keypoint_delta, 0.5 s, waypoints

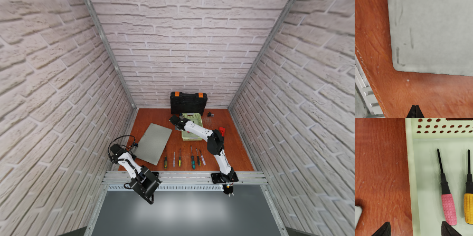R 44 779 529, 11 80 59, 99 -10 -4, 49. L -368 827 244, -16 96 24, 92 23 -32, 0. Camera 892, 1 78 62, 100 -1 0

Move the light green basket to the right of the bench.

R504541525502497503493499504 L500500500501499504501499505
